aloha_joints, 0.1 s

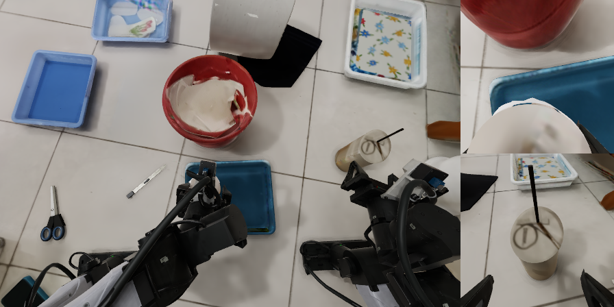R joints 4 24 16 -26 24 15, 224 -361 132, 79 -35 -50, -40 -92 0, 91. L joints -66 88 51 -33 -27 -48, 204 49 84, 55 -10 -83, -20 -98 -2, 79. Camera 203 -1 557, 19 -3 -98, -4 -100 2
[-1.145, 1.535, 0.897, -0.573, -0.474, -0.840, 0.86, 0.068, 0.420, 0.276, -0.449, 0.415, 0.261, 0.99]

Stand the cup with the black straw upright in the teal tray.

[-1.143, 1.536, 0.893, -0.566, -0.462, -0.842, 1.00, 0.068, 0.420, 0.276, -0.449, 0.415, 0.261, 1.00]
